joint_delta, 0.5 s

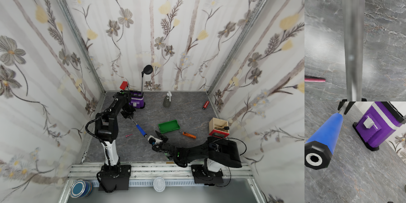R joints 75 94 30 46 39 -25, 203 45 126, 79 55 -27, 59 -56 59, 55. L joints -8 113 94 -73 11 -45, 357 229 112, -5 -17 -98, 59 -80 11, 11. Camera -112 73 897, 63 -2 -78, -1 -100 1

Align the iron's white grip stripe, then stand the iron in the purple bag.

R561592488712554411499 L500500500500500500489
